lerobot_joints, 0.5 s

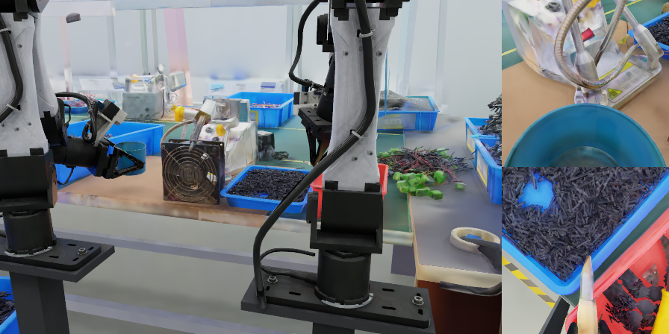R joints 6 85 60 -51 -13 -33, 293 -156 98, 21 26 -94, 66 -75 -6, 11. L joints 30 95 20 36 62 41, 322 246 58, 76 -57 -30, -62 -78 -8, 64. Camera -499 -256 313, 92 26 -28, 27 -96 0
{"right_j1.pos": 6.5, "right_j2.pos": 85.2, "right_j3.pos": 60.0, "right_j4.pos": -51.4, "right_j5.pos": -13.1, "right_j6.pos": -32.5, "right_grip.pos": 12, "left_j1.pos": 30.4, "left_j2.pos": 95.3, "left_j3.pos": 20.1, "left_j4.pos": 35.9, "left_j5.pos": 62.2, "left_j6.pos": 40.6, "left_grip.pos": 69}

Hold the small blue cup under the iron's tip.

{"right_j1.pos": -0.8, "right_j2.pos": 90.5, "right_j3.pos": 63.0, "right_j4.pos": -46.7, "right_j5.pos": -10.5, "right_j6.pos": -26.9, "right_grip.pos": 0, "left_j1.pos": 23.6, "left_j2.pos": 107.1, "left_j3.pos": 27.4, "left_j4.pos": 52.3, "left_j5.pos": 46.7, "left_j6.pos": 20.2, "left_grip.pos": 25}
